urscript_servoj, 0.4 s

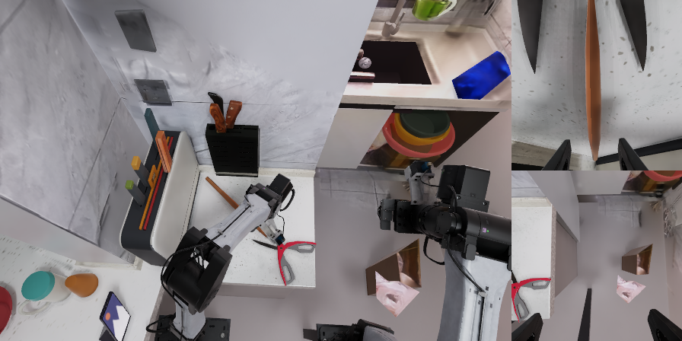R joints -13 77 97 -83 -5 -12, 275 -280 298, 46 -2 -89, -2 -100 1, 95. L joints -32 110 79 -56 -20 101, 337 84 57, 23 26 -94, -73 68 1, 44. Camera 30 48 901, 49 3 -87, 5 -100 0
servoj([-0.2330, 1.3399, 1.6881, -1.4514, -0.0836, -0.2021]) # right
rq_move(0) # right
servoj([-0.5662, 1.9162, 1.3754, -0.9750, -0.3458, 1.7594]) # left
rq_move(137) # left

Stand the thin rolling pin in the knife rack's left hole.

servoj([-0.5547, 1.9688, 1.2963, -0.8333, -0.3747, 1.7745]) # left
rq_move(151) # left
